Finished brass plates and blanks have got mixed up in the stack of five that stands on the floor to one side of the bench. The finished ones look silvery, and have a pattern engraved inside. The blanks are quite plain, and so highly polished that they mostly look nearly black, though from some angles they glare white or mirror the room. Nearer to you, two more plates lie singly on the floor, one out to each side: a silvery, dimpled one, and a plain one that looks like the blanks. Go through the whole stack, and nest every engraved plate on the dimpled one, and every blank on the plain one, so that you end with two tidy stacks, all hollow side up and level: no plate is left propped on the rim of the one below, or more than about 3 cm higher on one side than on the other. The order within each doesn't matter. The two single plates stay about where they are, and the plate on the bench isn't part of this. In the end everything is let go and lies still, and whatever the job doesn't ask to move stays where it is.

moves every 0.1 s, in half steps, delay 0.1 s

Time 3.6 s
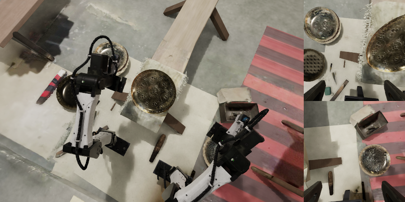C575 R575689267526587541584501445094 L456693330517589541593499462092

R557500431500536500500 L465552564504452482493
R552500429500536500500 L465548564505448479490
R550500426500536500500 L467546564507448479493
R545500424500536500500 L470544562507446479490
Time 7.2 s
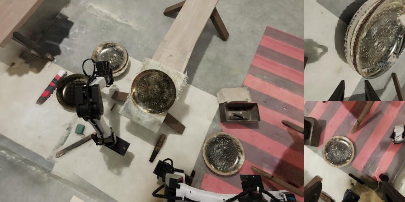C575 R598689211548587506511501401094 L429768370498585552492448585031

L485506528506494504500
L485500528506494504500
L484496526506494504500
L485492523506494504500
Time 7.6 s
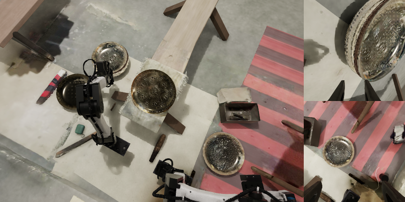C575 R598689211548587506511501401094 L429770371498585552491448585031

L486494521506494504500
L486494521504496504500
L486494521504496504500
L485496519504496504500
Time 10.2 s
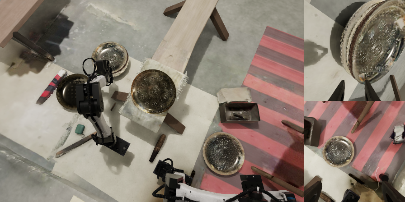C575 R598689211548587506511501401094 L428769374495584554491446584031

L496504506
L496510509503498501500
L496522515505498502500
L496530522507498501500
L496534527507500501500
L497530530507500501500
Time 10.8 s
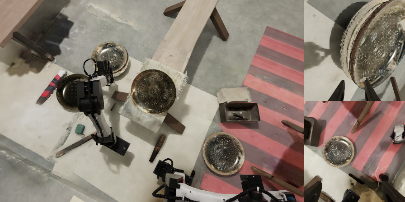C575 R598689211548587506511501401094 L427773375494584554491446583031

L496520531507500501494
L496514529507500501494
L498512523507500501491
L497512517504500500493
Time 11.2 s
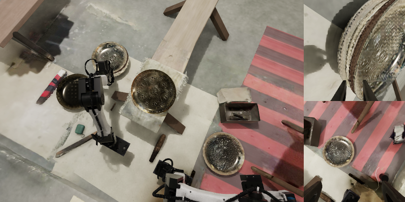C575 R598689211548587506511501401094 L427779378494583555491445583025

L497512513503500501486
L499508512503500501489
L499504512504500500494
L497506517
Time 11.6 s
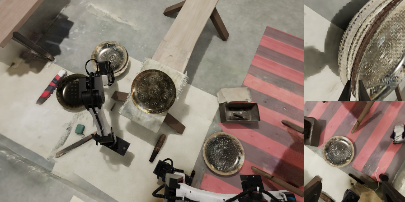C575 R598689211548587506511501401094 L427781379494584554491445583012

L497508517
L496510520
L498510519507500501500
L498510519507500501500
L498510519507500501489
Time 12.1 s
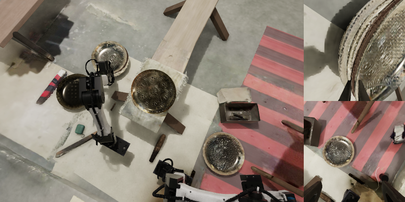C575 R598689211548587506511501401094 L427781379494584554491445583012

L498510519507500501489
L497508521507500501492
L497508521507500501492
L497508521507500501492
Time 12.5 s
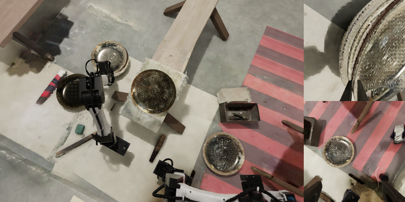C575 R598689211548587506511501401094 L427781379494584554490446584009

L496478533517500503492
L495450547526500503492
L492428560535500503492
L492406573543500505492
L492408573543500505492
L491408572540500504492
L491408572540500504492
L491408572542500504492
L491410572540500504492
L491410572540500504492
L491408572540500504492
L491408572540500504492
L493426562536500504492
L495444552529500504492
L495460543523500502505
L496476533517500503500
L497486526513500503507
L497496521510500502500
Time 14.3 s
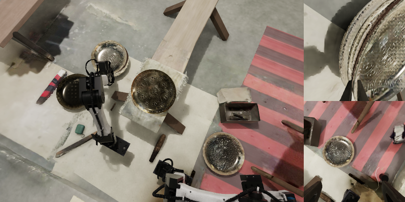C575 R598689211548587506511501401094 L427781379494584554490446584009

L498500519507500501509
L497504517507500501500
L497502517507500501514
L497502517507500501500
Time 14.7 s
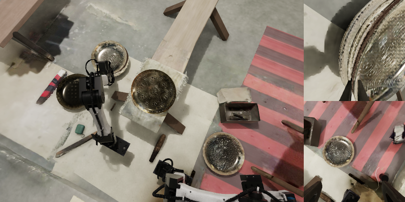C575 R598689211548587506511501401094 L427781379494584554490445583013

L498502510
L500496500503500501495
L501484493503500501504
L501476484
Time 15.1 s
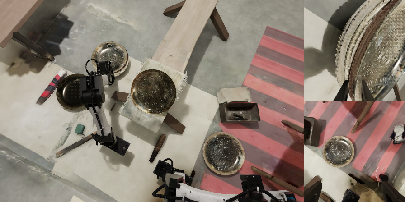C575 R598689211548587506511501401094 L427782380494583556491444582021

L504458476503500501509
L504442467503500501505
L504428467
L504428467
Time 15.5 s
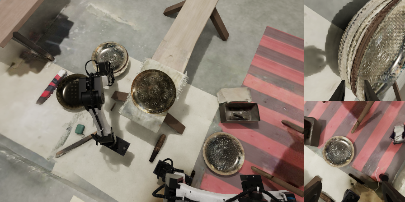C575 R598689211548587506511501401094 L427778378494582557491443582030

L505446462
L506464454493500499500
L505482457490500498500
L504490464490500498500
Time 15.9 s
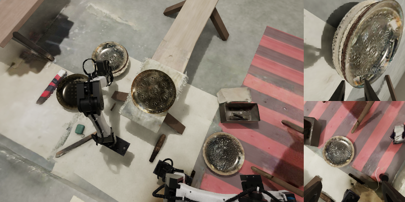C575 R598689211548587506511501401094 L427770377493580559491440580030

L505494470493500499500
L504494473
L504492476
L504490476
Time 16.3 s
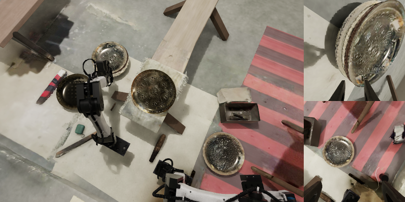C575 R598689211548587506511501401094 L427770376494581558491442581030

L504490478
L504490478
L504490478
L504490478
L504490478
L502490481
L503494487
L501500493
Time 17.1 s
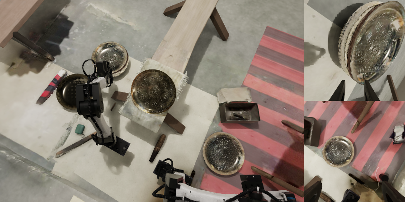C575 R598689211548587506511501401094 L427769374494582557490442581030

L502504495
L502504495
L502502495
L502502495
L500502496
L501502497
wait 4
L502508504
L502514508
L502526517
L501534524498502501500
L499542530
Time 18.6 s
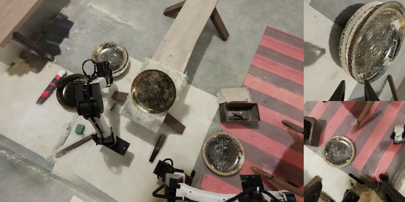C575 R598689211548587506511501401094 L427769373494582556490443582030

L500532531
L498524532
L499518534
L498522537
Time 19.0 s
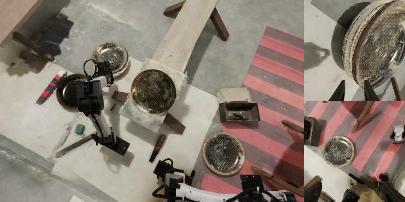C575 R598689211548587506511501401094 L427773374494584554490446584030

L499522534
L499524534505500502493
L498522537505500502493
L497520535507500501500
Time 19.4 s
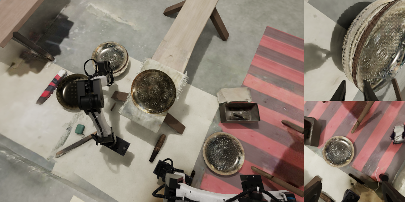C575 R598689211548587506511501401094 L427776375494584553490446584026

L497516530507500501500
L499512525507502501500
L501510524507502501500
L501512524
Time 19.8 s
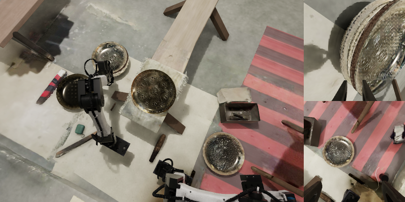C575 R598689211548587506511501401094 L427777376493584554490446584024

L503512523
L502512521
L502512521
L502512521
L502512521
L501514520
L499514521
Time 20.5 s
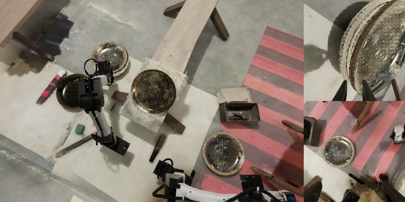C575 R598689211548587506511501401094 L427776377493584554490445583024

L500510518
L500504518
L501504520
L500504518
L500504518
L502504517
L502504517
L502504517
L499504516
L499506516
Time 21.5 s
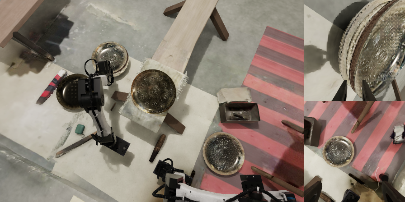C575 R598689211548587506511501401094 L427777377493584554490445583024

L500504513
L501504511
L501504511
L501504511
L503506514
L503510519
L501514520503502501492
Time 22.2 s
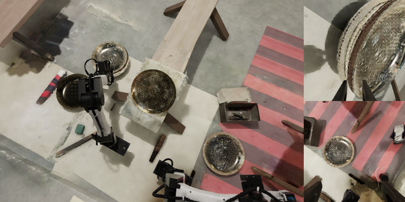C575 R598689211548587506511501401094 L427778378493583555490444583024

L501514520503502501492
L501512515502502499489
L501510515503502501492
L501510515
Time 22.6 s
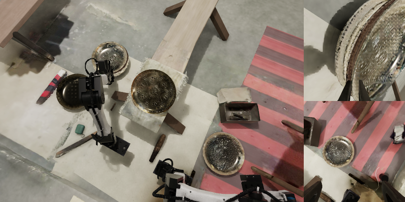C575 R598689211548587506511501401094 L426779380493583555490445583011

L503514514
L502514517
L501514520
L502510517
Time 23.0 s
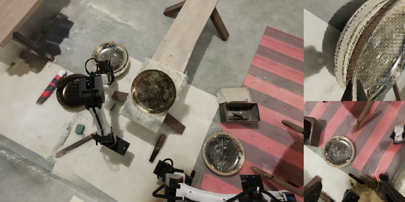C575 R598689211548587506511501401094 L426781380493583555490445583007

L502508513
L503506510504502500493
L503504510504502500493
L501504511
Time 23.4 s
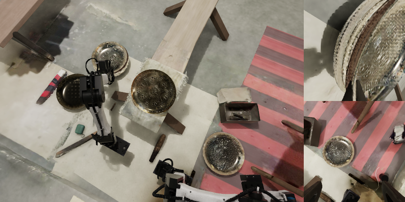C575 R598689211548587506511501401094 L427781381494583555493444583004

L494506505503496496500
L495506507
L494506505
L492476515513496498499
L489448528521494498499
L488426539529494499499
L487406554536494500499
L487406554536496500499
L487408551536496500499
L487408551536494500499
L487408551536496500499
L486408552536496500499
L487408554536496500499
L487408554536496500499
L487408554536496500499
L486386556538496501499
L485346564541496502499
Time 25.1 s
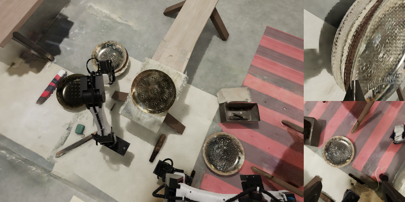C575 R598689211548587506511501401094 L428781381494583556493444583002

L487328567541496502499
L488338571544498503499
L491360576545500504499
L491382576542500504499
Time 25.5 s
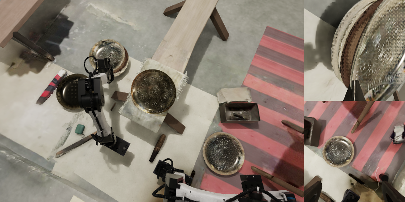C575 R598689211548587506511501401094 L427773380494583556491444582002

L492394573540500504499
L492394573540502504499
L492390578543502505499
L490390579543502505499
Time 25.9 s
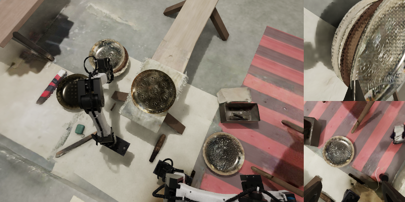C575 R598689211548587506511501401094 L427773380494583555490445583002

L490390579543502505499
L492390578543502505499
L492390578543502505499
L490390579543502505499
L491390581543502505499
L490390579543502505499
L491390581543502505499
L491390581543502505499
L491390581543502505499
L491390581543502505499
L491388581543502505499
L491392576543502505499
L493404566538502505499
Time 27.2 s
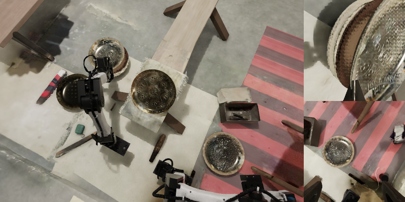C575 R598689211548587506511501401094 L427770382493582557490442581002

L494424555533502504499
L494438550529502504499
L496440549529502504499
L496440549529502504499
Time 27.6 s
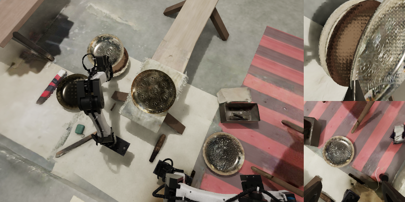C575 R598689211548587506511501401094 L427767383493580560490440579002

L495432547529502504499
L496424547529502504499
L496400540529502504499
L496378533529502504499
L496358524529502504499
L496350515529502504499
L498354505527500504499
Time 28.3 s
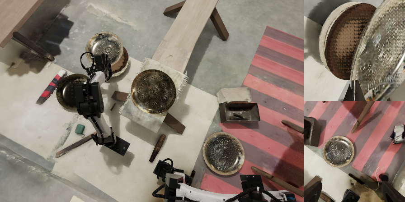C575 R598689211548587506511501401094 L427758382493579561490438578002

L500364496524500504499
L502376486520502504499
L503386479517502503499
L504392471517502503499
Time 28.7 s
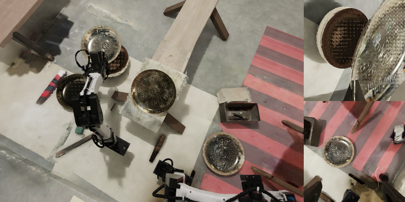C575 R598689211548587506511501401094 L427741377492576565491435575002

L506394468517502503499
L508396467517502503499
L511400463517502503499
L515402459515504504499
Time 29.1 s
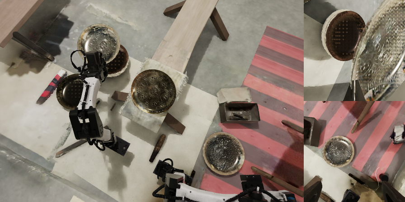C575 R598689211548587506511501401094 L428728369492575566491434574002

L517400453515504504499
L522394446515506504499
L528386444517506503499
L537378439518510504499
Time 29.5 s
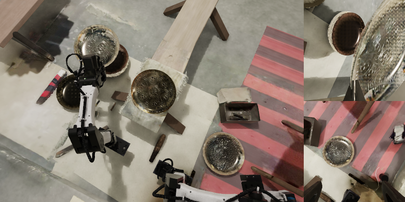C575 R598689211548587506511501401094 L429717358493575566491434574002

L542370436520512504499
L543372438520512504499
L543382438517514503499
L542400445515514504499
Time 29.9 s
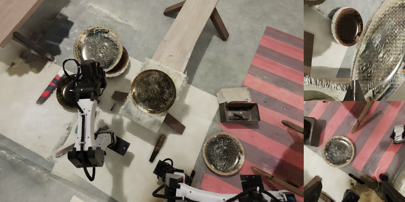C575 R598689211548587506511501401094 L436701344497573569496431573002

L542416450513514503499
L545430455512518501499
L548434458512520501499
L553434462513522500499
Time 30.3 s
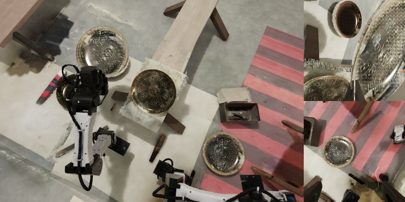C575 R598689211548587506511501401094 L443691332502572569503431572002

L561434465515526499499
L565438470515530499499
L568444470515532499499
L571454471515534499499
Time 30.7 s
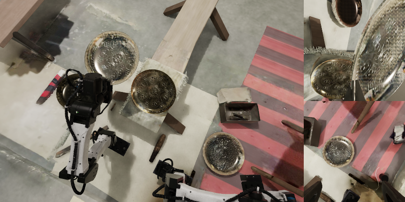C575 R598689211548587506511501401094 L452685322513573567514431571002

L573462472514536497499
L577470475514538497499
L579472479513538496499
L582476481515540495499
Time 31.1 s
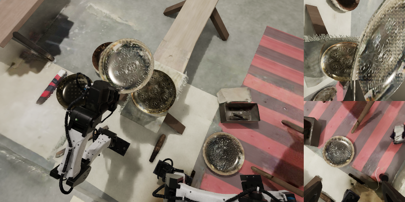C575 R598689211548587506511501401094 L463684312528573562530432567002

L585480482514540493499
L586486479514540493499
L589496480514538493499
L590504479513538494499
